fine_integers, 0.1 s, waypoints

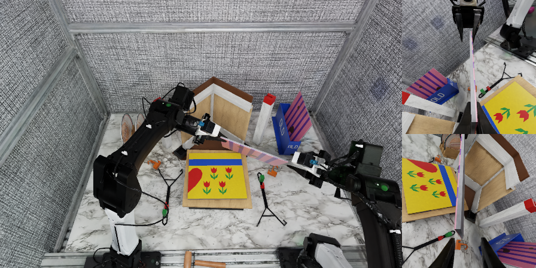R 225 -229 290, 63 64 -44, 76 -38 53, 33. L 304 -13 312, -23 -91 -34, -78 38 -49, 6. Camera -151 66 873, 65 -1 -76, -2 -100 0
22506,-22946,29035,-19629,-16946,-16177,3332,30447,-1284,31248,8021,-19772,12039,580

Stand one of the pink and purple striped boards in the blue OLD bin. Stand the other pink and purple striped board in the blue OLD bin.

21914,-22639,27904,-19713,-16663,-15723,3406,30423,-1261,31252,8180,-19695,12051,0
